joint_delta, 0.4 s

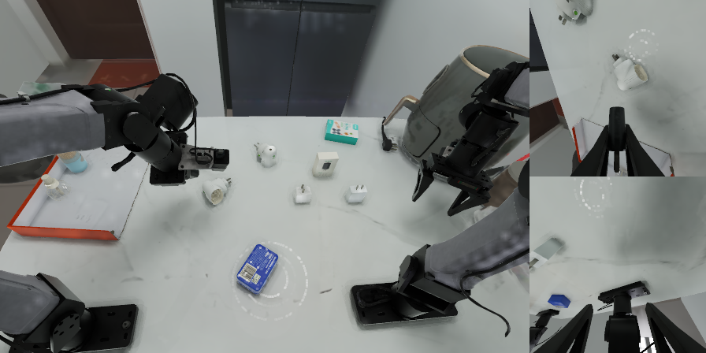R joints -31 89 67 -87 -1 1, 163 -400 121, -28 19 -94, -53 -85 -1, 70. L joints -38 85 61 -44 -7 57, 280 129 116, 37 -11 -92, -93 3 -37, 20. Camera -84 -2 563, 60 -8 -79, -9 -100 4

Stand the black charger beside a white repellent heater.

R493487500492498495499 L290785808200322578494
